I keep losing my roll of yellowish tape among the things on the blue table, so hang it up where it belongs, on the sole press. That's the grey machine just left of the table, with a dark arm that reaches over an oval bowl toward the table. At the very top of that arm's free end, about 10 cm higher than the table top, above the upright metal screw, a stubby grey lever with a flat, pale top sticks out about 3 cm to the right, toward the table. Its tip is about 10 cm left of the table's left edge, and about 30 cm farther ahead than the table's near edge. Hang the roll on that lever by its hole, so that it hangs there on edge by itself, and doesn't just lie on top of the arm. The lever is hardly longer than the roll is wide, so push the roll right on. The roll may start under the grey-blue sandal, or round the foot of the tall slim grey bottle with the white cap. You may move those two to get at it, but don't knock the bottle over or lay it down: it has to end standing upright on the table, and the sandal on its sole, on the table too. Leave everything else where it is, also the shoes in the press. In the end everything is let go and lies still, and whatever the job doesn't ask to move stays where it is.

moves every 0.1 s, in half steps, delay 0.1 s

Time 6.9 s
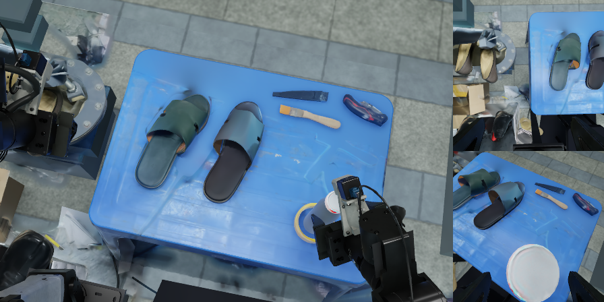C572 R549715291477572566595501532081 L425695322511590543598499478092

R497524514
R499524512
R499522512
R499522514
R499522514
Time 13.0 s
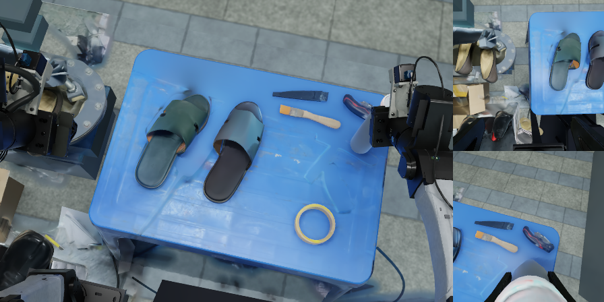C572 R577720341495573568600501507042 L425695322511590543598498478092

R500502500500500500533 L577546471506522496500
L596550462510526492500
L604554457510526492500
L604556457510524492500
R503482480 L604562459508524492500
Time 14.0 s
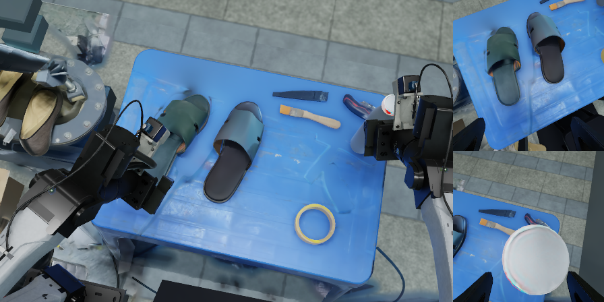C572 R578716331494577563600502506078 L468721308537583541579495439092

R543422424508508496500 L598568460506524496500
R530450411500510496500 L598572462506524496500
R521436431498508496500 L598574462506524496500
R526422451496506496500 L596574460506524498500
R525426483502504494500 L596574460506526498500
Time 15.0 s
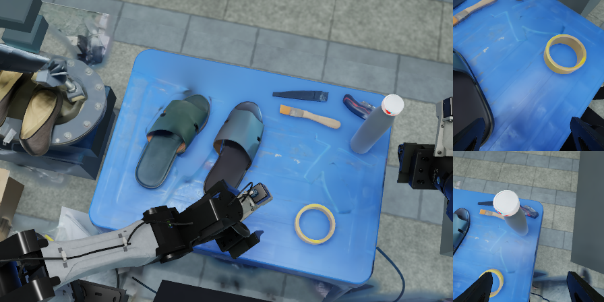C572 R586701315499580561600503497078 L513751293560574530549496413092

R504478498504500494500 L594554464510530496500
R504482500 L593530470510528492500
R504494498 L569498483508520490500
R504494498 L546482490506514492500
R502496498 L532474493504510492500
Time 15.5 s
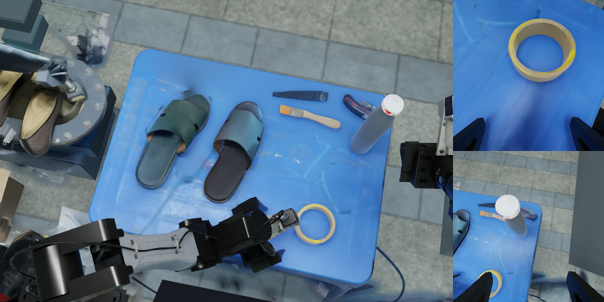C572 R586699315500579562600502498078 L525765288562574524536500407092

R500496498 L530474495502510492500
L528476495502508492500
L528478495502508492500
L522484495502506494500
L512492495
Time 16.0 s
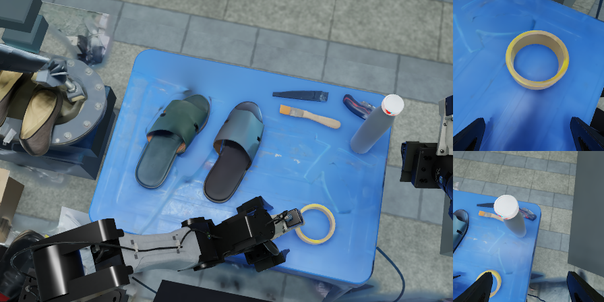C572 R587699315501579562600501498078 L528763288565573523534500406092

L506496496
L504498500
hold
hold
hold
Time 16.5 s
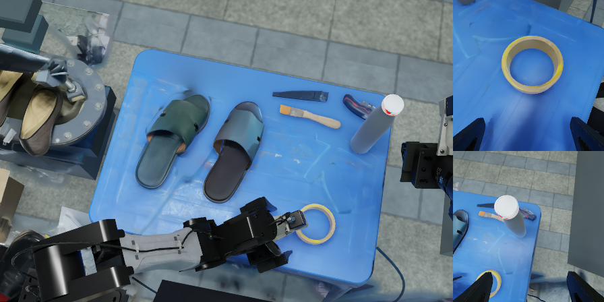C572 R587698315501578562600501498078 L529762287566572522532500405092

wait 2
L522512503
L546524506
L560530509
L556528511
L538514510
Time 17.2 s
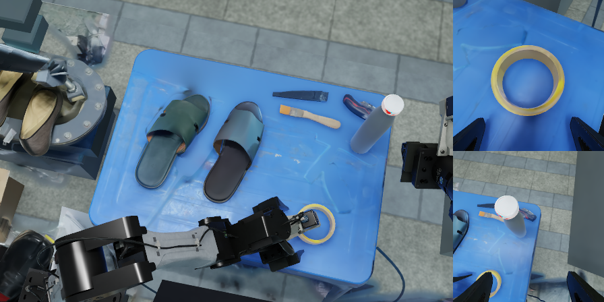C572 R587698315501578562600501498078 L537766288566572522531500405092

L532506511
L528504511
L526506511
L514510507
L510510506
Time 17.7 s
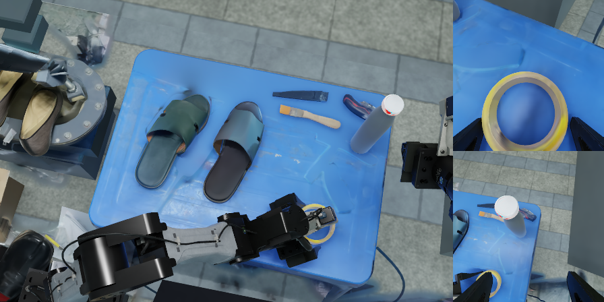C572 R587698315501578562600501498078 L546766290568570522531500405092

L508510506
L510508506
L510508506
L510508506
L510510506
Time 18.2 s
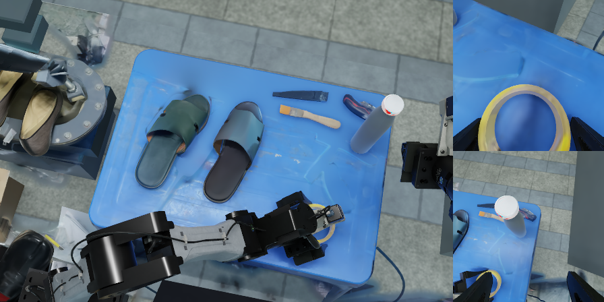C572 R587698315501578562600501498078 L549767291568570522531500405092

L502510506
L496510504
L492510502
L492510502
L492510502
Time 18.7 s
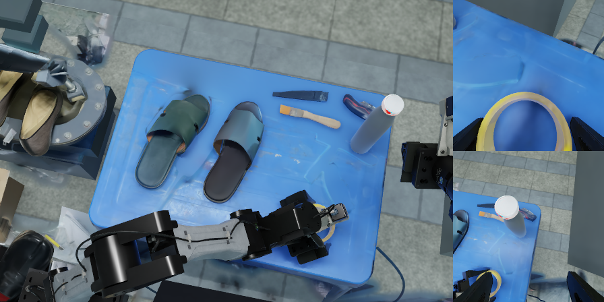C572 R587698315501578562600501498078 L551767292568571522531500405092

L494508502
L496504502
L498502502
hold
hold
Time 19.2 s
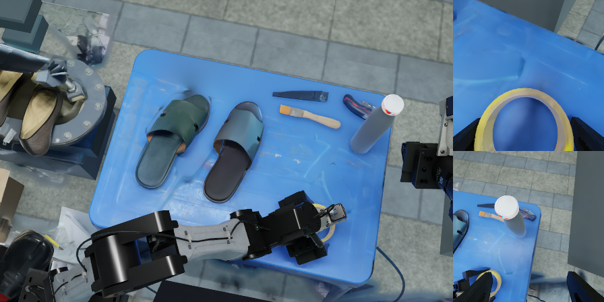C572 R587698315501578562600501498078 L550768292566572521531500405092

L500500502500500500460
L500500502500500500460
L500500502500500500460
L500500500500500500460
L500500500500500500460
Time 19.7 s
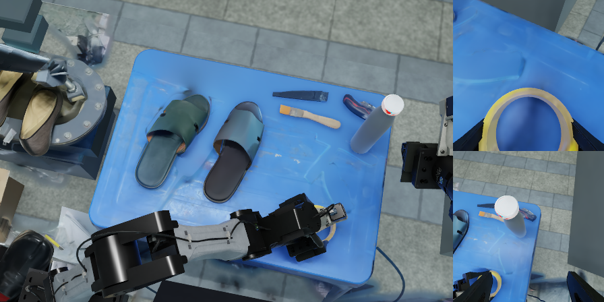C572 R587698315501578562600501498078 L550768292566572522532500405080

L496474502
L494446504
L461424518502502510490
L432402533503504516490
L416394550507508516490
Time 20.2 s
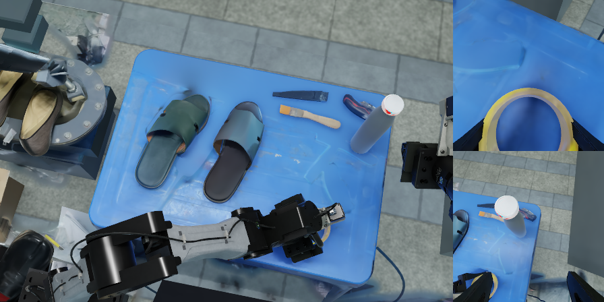C572 R587698315501578562600501498078 L544766291558579520531501405080

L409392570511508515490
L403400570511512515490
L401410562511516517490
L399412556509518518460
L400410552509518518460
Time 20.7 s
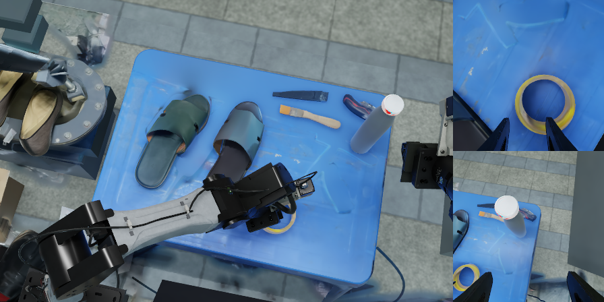C572 R587698315501578562600501498078 L520754303538590520529509405034

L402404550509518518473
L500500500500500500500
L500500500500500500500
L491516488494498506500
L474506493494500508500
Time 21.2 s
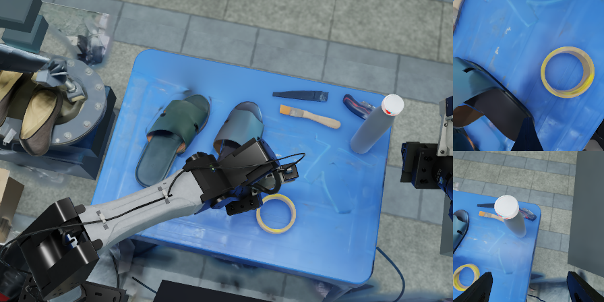C572 R587698314501578562600501498078 L510747307529594519525512404000

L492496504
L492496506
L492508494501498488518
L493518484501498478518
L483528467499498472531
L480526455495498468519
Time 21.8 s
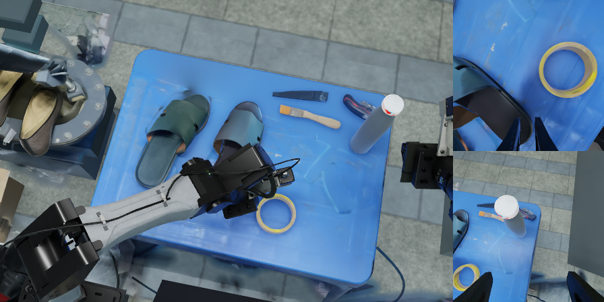C572 R587698314501578562600501498078 L510751306534592521526512404022

L484522451496498466528
L484524447494498466520
L484528447491498468528
L487530443491498468519
L489530441491500468527
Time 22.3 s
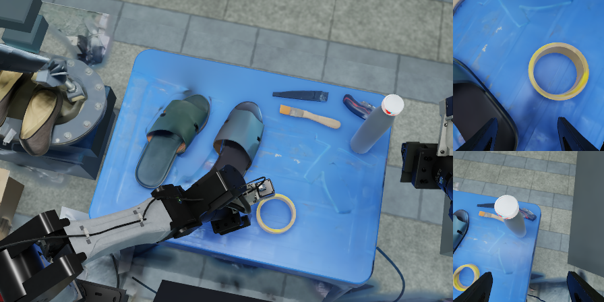C572 R587698314501578562600501498078 L509757302554580525531508405069

L487530441491500468519
L484522453491502480509
L484512465490502492500
L491498476494504496500
L495494480496504494500
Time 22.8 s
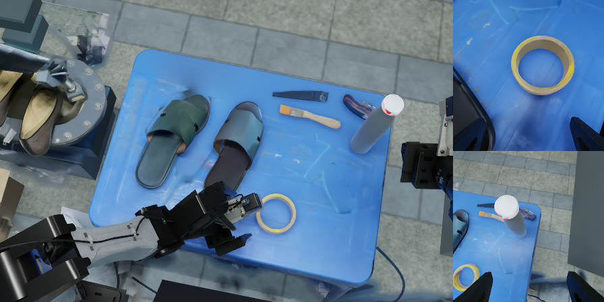C572 R587698314501578562600501498078 L508762296564573525534502406092

L497492482496504494500
L495494482496504494500
L497496484
L498498490
L498500494
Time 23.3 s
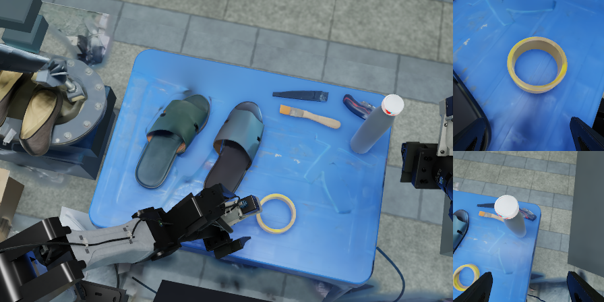C572 R587698314501578562600501498078 L508762294566571523533500405092

hold
hold
hold
hold
L524514503
L550526506
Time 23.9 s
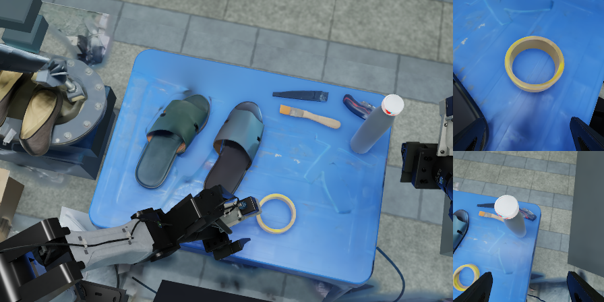C572 R587698314501578562600501498078 L508761293567571522532499405092

L563536513
L569530521
L555508526504494500500
L551502528506494500500
L547502530504494500500
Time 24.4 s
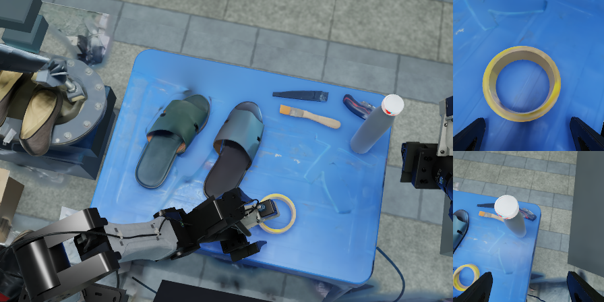C572 R587698314501578562600501498078 L517767293567571519530497405092

L545504530504494502500
L531506523504496502500
L527506519504496502500
L525508519504496504500
L529506521504496504500
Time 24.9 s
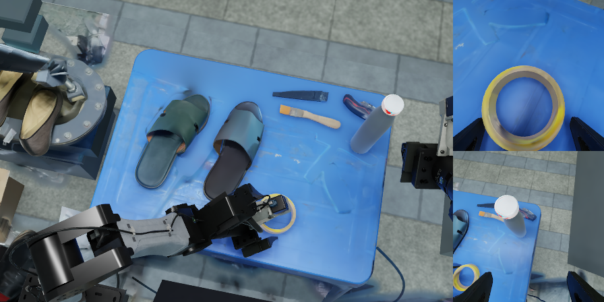C572 R587698314501578562600501498078 L523766295568570520530498405092

L527506521502496504500
L527508521502496504500
L525510521502496504500
L521510519504496504500
L513510517504496504500
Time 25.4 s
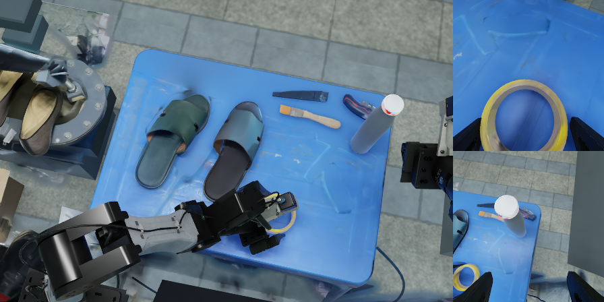C572 R587698314501578562600501498078 L527766296568571520530498405092

L511510515504496504500
L509510514502496504500
L509510514502496504500
L509508514502496504500
L507506512
L504504508
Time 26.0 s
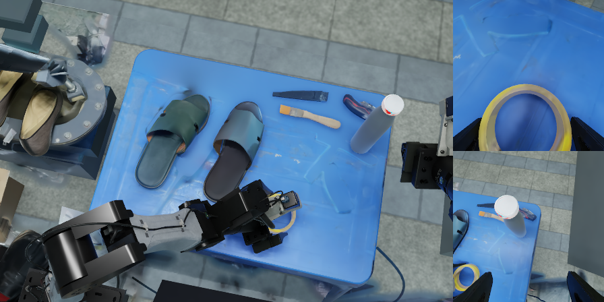C572 R587698314501578562600501498078 L528767297567571520531498405092

L502502506
hold
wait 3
L502502502
L504506502
L504506502500500500460
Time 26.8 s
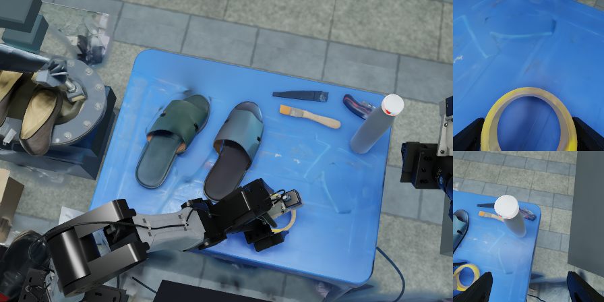C572 R587698314501578562600501498078 L528767298566572522532499405092

L502502502500500498460
L502498500502500498460
L502500500502500498460
L502500500500500498460
L498470502502500500490
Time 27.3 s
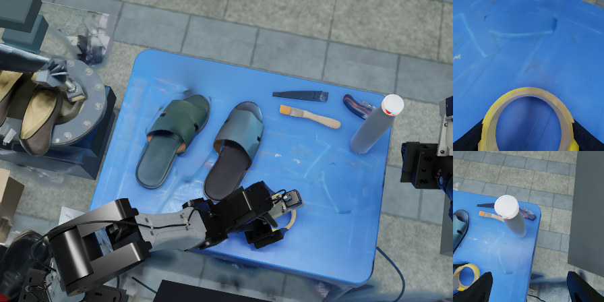C572 R587698314501578562600501498078 L529768298566572522532499405080

L492442502
L457418516501502512490
L430396533505504518490
L416386552511508519490
L407390564515512519490
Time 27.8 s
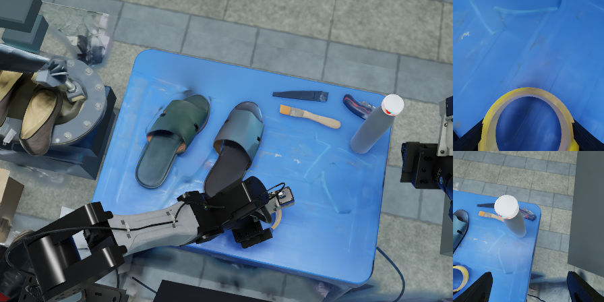C572 R587698314501578562600501498078 L518762299553583518532500405080

L399406560515516525490
L395416555515520529490
L397412557515522529490
L395406561517522529490
L397402563519522527490
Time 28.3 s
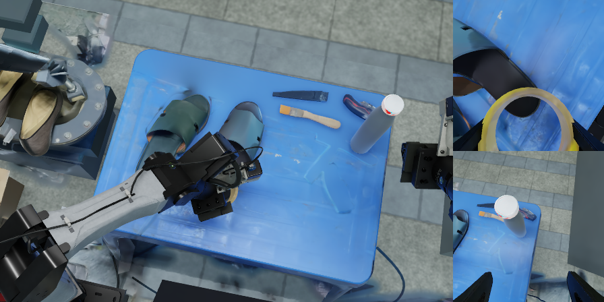C572 R587698314501578562600501498078 L494748309530594516527507404080

L397402563519520529490
L395400561517520529490
L393400561517520531490
L391406565517520533490
L389414567514520537490
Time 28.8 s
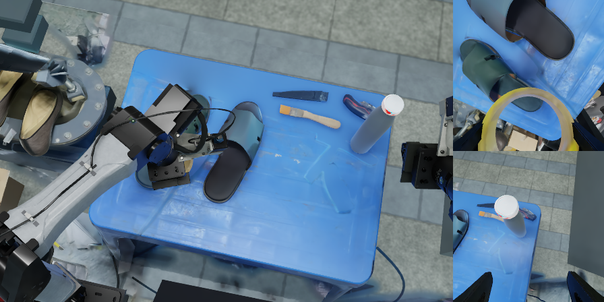C572 R587698314501578562600501498078 L471730320509598517517516403080

L383438573512520541490
L378460579508520546490
L378492585506520550490
L380510589506520550490
L388538589504520550490
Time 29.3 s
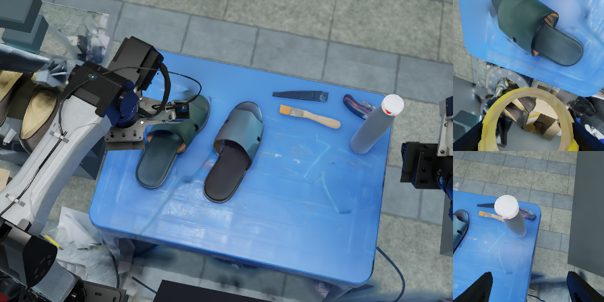C572 R587698314501578562600501498078 L449721336486596523506524403080

L398552591504518548490
L408570584502518546490
L413588572496514544490
L413604562490512544490
L415610558490512544490
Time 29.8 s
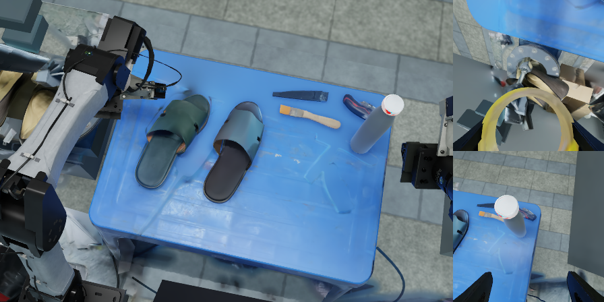C572 R587698314501578562600501498078 L433733358465588532492532405080

L424596547488510540490
L432580533488508536490
L451548512489506526490
L466524494489504518490
L477510485491504512490
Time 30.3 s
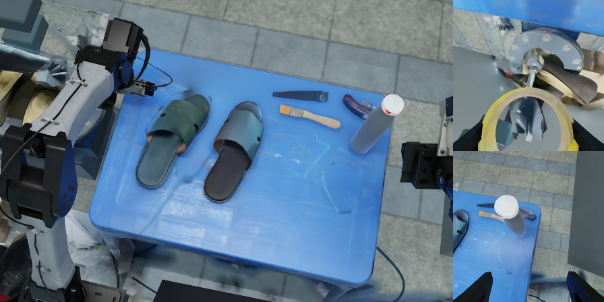C572 R587698314501578562600501498078 L424748369451581533483529406080

L481510487494502508490
L483512485494502506490
L483510485494502506490
L487506487494500504490
L490498494
